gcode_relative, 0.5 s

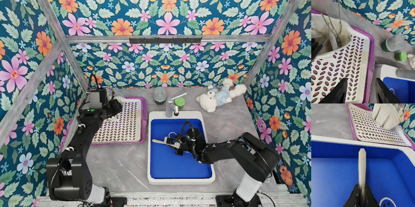R 282 9 60, 35 83 -44, 92 -21 33, 9. L 423 270 202, 70 -22 -68, 15 -89 44, 45. Camera -109 70 892, 63 0 -78, -1 -100 -1

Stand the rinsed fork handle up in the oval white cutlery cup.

T1 G91 G1 X19.1 Y6.0 Z17.1 A5.5 B-9.1 C4.7 S0.0
T2 G91 G1 X-37.9 Y-31.0 Z-9.0 A-4.5 B-8.5 C-8.4 S45.7
